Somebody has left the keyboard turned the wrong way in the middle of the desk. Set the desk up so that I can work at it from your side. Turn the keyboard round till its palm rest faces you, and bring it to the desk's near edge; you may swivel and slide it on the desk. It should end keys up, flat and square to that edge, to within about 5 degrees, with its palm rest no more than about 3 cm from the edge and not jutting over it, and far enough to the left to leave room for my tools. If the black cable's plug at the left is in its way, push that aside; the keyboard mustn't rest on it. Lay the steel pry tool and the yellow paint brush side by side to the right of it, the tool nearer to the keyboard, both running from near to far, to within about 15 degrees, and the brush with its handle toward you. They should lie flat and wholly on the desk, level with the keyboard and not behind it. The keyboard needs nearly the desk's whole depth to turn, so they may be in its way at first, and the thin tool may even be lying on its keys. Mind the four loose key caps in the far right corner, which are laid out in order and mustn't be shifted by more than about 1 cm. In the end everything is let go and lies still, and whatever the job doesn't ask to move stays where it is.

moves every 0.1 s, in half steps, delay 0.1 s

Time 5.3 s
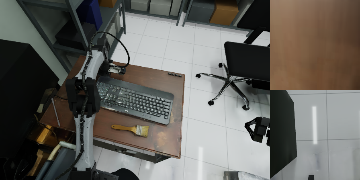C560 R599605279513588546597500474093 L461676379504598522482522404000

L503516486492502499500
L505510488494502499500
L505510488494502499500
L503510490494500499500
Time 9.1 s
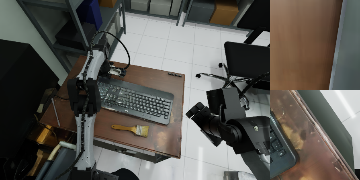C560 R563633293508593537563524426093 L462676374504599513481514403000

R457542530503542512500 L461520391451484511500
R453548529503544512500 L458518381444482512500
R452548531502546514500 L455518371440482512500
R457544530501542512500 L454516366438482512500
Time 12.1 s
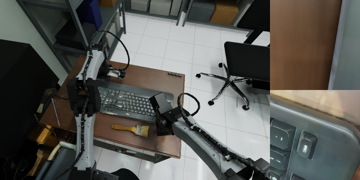C560 R536670305506595531508530405093 L460677365500600500490500400000

L502502518
L498504518
L498504518
L498504518508500499500
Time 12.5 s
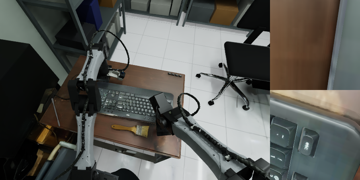C560 R536670305506595531508530405093 L460677365500600497490497401000

L498504518508500499500
L498504518508500499500
L493510487494502501500
L489516457481504504500
L483514436471500505500
L477514417463494506500
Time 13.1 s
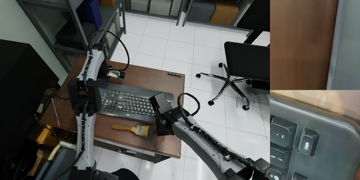C560 R536670305506595531508530405093 L460677365500600497489497401000

L472512401455488507500
L468508386449484509500
L466508370449480507500
L465508355451480507500
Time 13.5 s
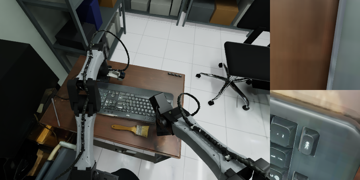C560 R536670305506595531508530405093 L459677363500600496492496400000

L468508364453484505500
L472508401461488504500
L500500500500500500500
L500500500500500500500
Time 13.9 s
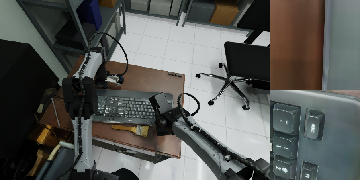C560 R536670305506595531508530405093 L458676353499599486496486401000

hold
hold
R503508512500502498500 L497478506500500500514
R508516523502506496500 L499454514502500500505
R507512533506506497500 L499426510508500501507
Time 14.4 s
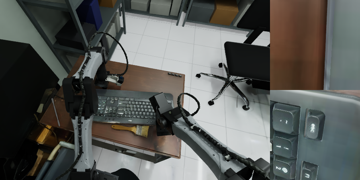C560 R536671305506595530508529405093 L458676353499599484496484401005

R505498545510506499500 L497398506516500500500
R501484544514504501500 L495396512522498500506
R497464564524504503500 L505378492526498499510
R496456578532504503500 L515362475530500499509
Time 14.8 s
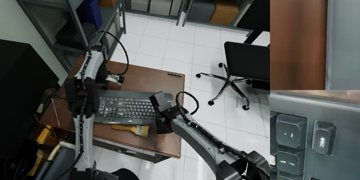C560 R537673309507595532507531405093 L458674352499598482495482402012

R500460593528500501500 L529372457530500499509
R504462611528496499500 L537392470536500498505
R506462633528492497500 L541422478538500498507
R505462639528488497500 L540442486540498498505
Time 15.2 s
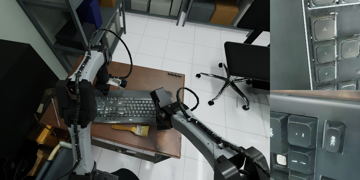C560 R538672316508594533507532406093 L465664336498598478492478403023

R501462641529484495500 L539448488541498496507
R500500500500500500500 L500500500500500500500
R500500500500500500500 L500500500
R506506462 L493500513
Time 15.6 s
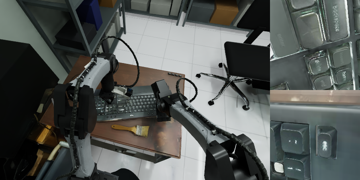C560 R539673322508594533509533406093 L470665328496597474490474404029

R500500482 L491482509512498499500
R497498490 L495464532522498498500
R497498490 L496462538526498497500
R497498490 L496462538526498497500
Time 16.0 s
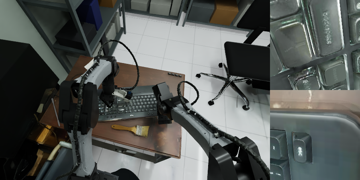C560 R540673320509594533508532406093 L469669324495594467490467406029

R496488496498496498500 L494438536530498497500
R496476504498490496500 L496414534534498498500
R494472519502490496500 L495396528536498498500
R492466537508490497500 L494390519532498497500
R487456567522492500500 L494402503528498499500
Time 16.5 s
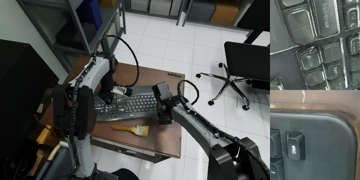C560 R540672319509595531510530405093 L469661327497597476490476403029

R485454581530494503500 L493412489526500499500
R488466591526490499500 L493436475524500501500
R491474604523484494500 L494456463522500500500
R485474621525480493500 L494476461520500500506
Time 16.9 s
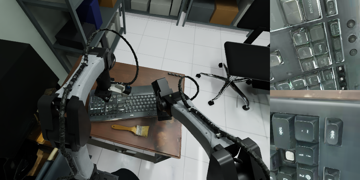C560 R538669323508594534513533407093 L469650323498599484489484402029

R484470633529478493500 L497486474524500501506
R484468631531478493500 L502490480526500499506
R482468629533478491500 L506492485528502499500
R481466625533478491500 L511492487530500499500
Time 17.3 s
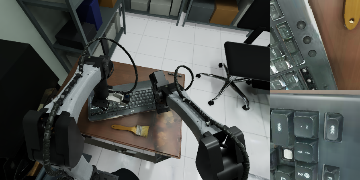C560 R536669335509593536526533409093 L468650312498599487489486402037

R479466622535478490500 L517494488530500499500
R475468622535478490500 L527496491530500499505
R473468622537478490500 L531496495528498499505
R469468621537480490500 L538496500528496499506
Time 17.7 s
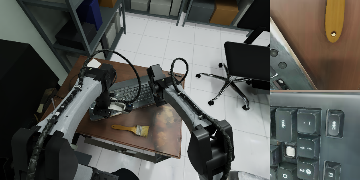C560 R534669345511591541537535414094 L472652305498600492486492401041

R467468619537482492500 L540498502526496499500
R485482581527488493500 L546498505526494497500
R502494538515492492500 L547498509526494497500
R516500504503498492500 L549496511526492497500
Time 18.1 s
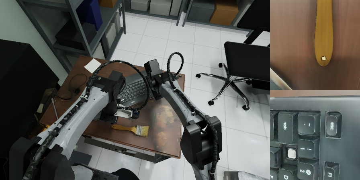C560 R533669353512588545543537418094 L480654300499600496485495401044

R524504482495502493500 L551496511526492497500
R527466475497502494500 L549496513526492497506
R527428473 L547496513526492497506
R522406482506500499500 L536492518524492497500
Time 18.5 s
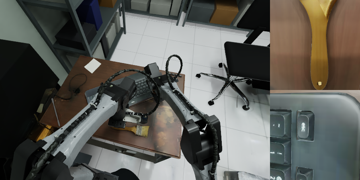C560 R535672347515591539544529415094 L488656297498600499484499401049

R531398477508498501500 L536492520525492495500
R544408464504494500500 L536492520525492495500
R553426457500492500500 L536492518523492494500
R557440454498488502500 L526488521521494494500
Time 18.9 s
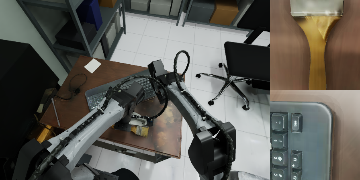C560 R540660341515591539545529415094 L493657295498600502485501401049

R557450452495484506500 L515486528521494494500
R558458446495482506500 L509486529519494494500
R537462470499484506500 L507486529519496496500
R535462470499484506500 L505486529519496496500
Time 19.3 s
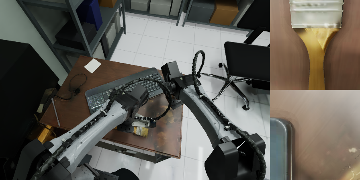C560 R550657331513593534547524415094 L494657295498600503486502401049

R538462466499482508500 L505486527519496496500
R550464449497480508500 L505488525517496496500
R538462466501484506500 L504490517511498495500
R540458468501482506500 L501496510506500499500
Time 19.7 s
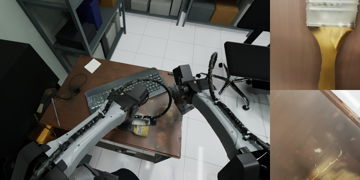C560 R558655324509595530551522417094 L495655298500600510488510401049

R538464462499480506500
R548470445495478508500
R536470462499482506500
R540468462499482506500
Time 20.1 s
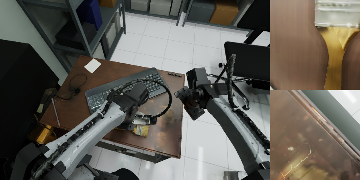C560 R565652316505596526554520418094 L495655299500599511488511401049

R539472458499478506500
R546476443497476508500
R536474460499482506500
R538474460501480506500
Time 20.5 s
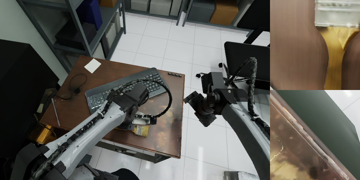C560 R572651309501597523558518421094 L495655299500599511488511401049

R539478456501478506500
R547482441497474506500
R537478458502480504500
R534480459504478504500
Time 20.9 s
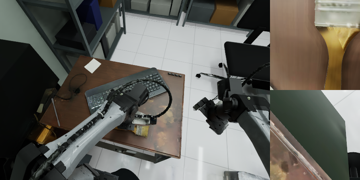C560 R581649300498598519562516424094 L495655299500599511488511401049

R535484453501476506500
R540488446501474506500
R537484458502478504500
R526486465504478504500
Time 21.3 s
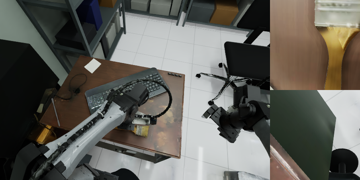C560 R588649291494598516567516427094 L495655299500599511488511401049

R519486472506478505500
R519488474505480507500
R519486476506484505500
R514486483506484505500
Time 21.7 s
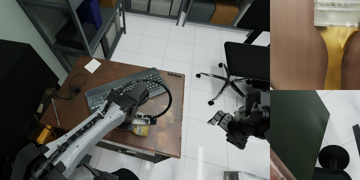C560 R591649287492599515571516431094 L495655299500599511488511401049

R507488487506486503500
R507488489506488503500
R507488489506490503500
R509486491508490503500
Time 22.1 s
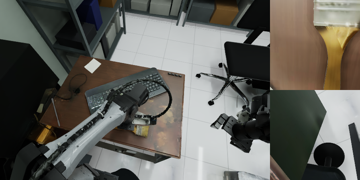C560 R594649284491599513574516434094 L495655299500599511488511401049

R509486491508490503500
R504486496508492503500
R500486500508492503500
R498486504508494503500
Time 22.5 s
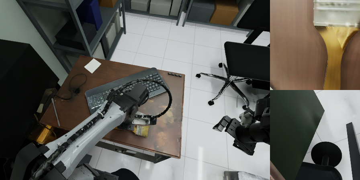C560 R595649282490599513575516436094 L495655299500599511488511401049

R498486504508494503500
R497486506508496503500
R497486506508496503500
R497488506506496503500
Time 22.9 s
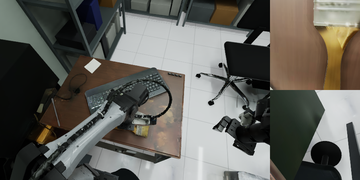C560 R595649282489598514576517437094 L495655299500599511488511401049

R500490504
R502494504
R503494506
R503494506
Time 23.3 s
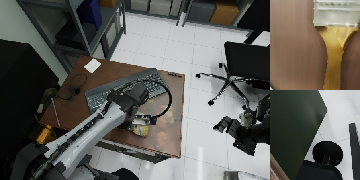C560 R594648282487598515576519438094 L495655299500599511488511401049

R503494506
R502496504
hold
hold
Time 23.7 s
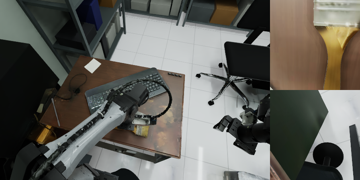C560 R595647283488598516576519438094 L495655299500599511488511401049

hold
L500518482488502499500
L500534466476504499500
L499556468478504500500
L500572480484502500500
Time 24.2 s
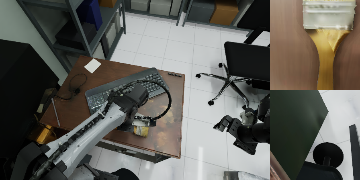C560 R595647283488598516576519438094 L495658295500600505486505401049

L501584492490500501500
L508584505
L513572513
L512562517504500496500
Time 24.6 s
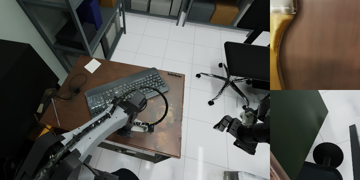C560 R595647283488598516576519438094 L493669292498600498486498401049

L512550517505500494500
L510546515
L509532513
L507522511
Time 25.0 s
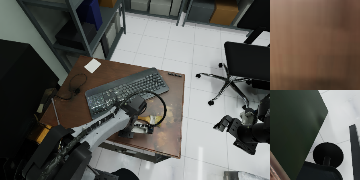C560 R595647283488598516576519438094 L494676293500600500485500401049

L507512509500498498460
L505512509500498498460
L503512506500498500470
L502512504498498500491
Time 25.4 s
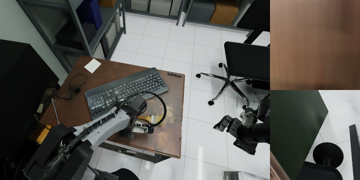C560 R595647283488598516576519438094 L495677293501600501485501401001

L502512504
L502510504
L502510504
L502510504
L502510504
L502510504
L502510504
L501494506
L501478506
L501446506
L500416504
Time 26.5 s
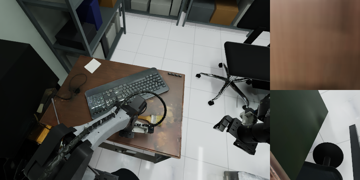C560 R595647283488598516576519438094 L495675294500600500485500401000

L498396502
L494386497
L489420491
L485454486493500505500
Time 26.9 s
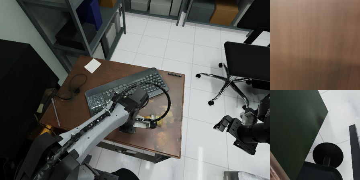C560 R595647283488598516576519438094 L497660296503600503486504401000

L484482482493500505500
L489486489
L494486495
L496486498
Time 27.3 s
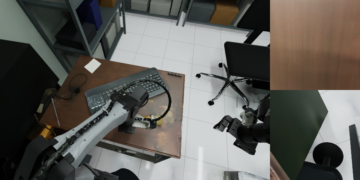C560 R595647283488598516576519438094 L495660294500600500485500401000

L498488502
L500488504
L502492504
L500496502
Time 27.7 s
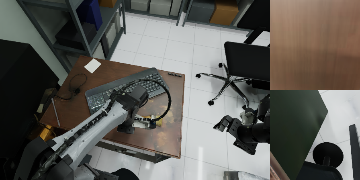C560 R595647283488598516576519438094 L495658294500600500485500401000

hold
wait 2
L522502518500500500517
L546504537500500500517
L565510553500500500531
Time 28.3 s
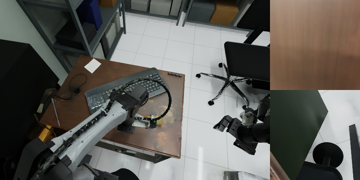C560 R595647283488598516576519438094 L497657297501600501486502401016

L567520549498498502519
L549520529498498504510
L544520525498498502513
L538522522498498502513
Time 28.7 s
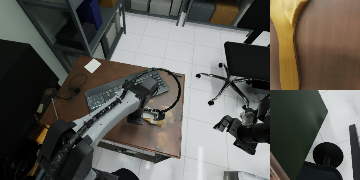C560 R595647283488598516576519438094 L505658304501600501485502401040

L538526522498498502507
L533526516
L527526511498498502505
L525526511498498502505
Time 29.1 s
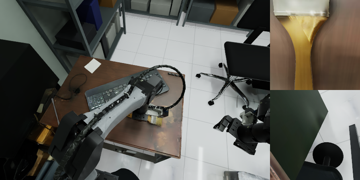C560 R595647283488598516576519438094 L509659307501600501486501401049

L523528509
L523530509
L521530508
L523530509
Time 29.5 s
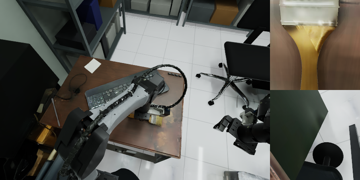C560 R595647283488598516576519438094 L511661309500600500486500401051

L521528508
L518524504
L514520501
L512518501
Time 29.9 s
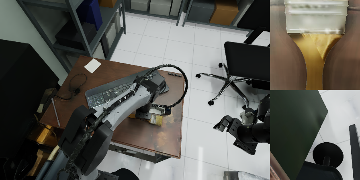C560 R595647283488598516576519438094 L512662309500600500486500401051

L512518499
L512518499
L510516499
L506510501
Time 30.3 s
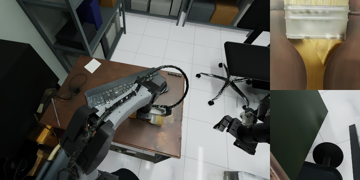C560 R595647283488598516576519438094 L513664309500600500486500401051

L502504502
hold
hold
hold
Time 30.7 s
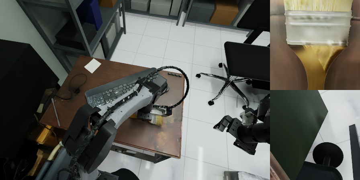C560 R595647283488598516576519438094 L514664310500600500486500401051

L498526498
L496552498
L493568493
L491572491
L494558495
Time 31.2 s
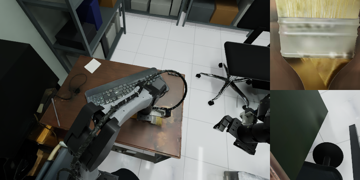C560 R595647283488598516576519438094 L513672309500600499486499401051

L498546500
L498530500
L496520498
L494512495500500502460
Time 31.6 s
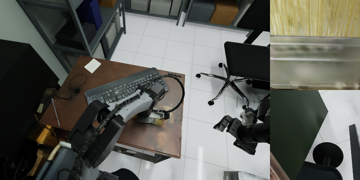C560 R595647283488598516576519438094 L514677310501600501486501401051

L493510493500500502460
L493510493500500502467
L493510493498500502479
L491510493498500502479
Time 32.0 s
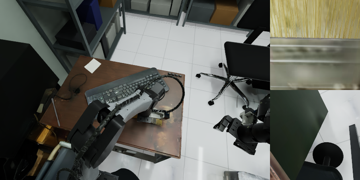C560 R595647283488598516576519438094 L514677310501600501486501401023

L491510493498500502479
L493510493
L493510491
L493510491
L493510491
L493494491
L493478491
L493446493
L493416493
L494388495
L496372498
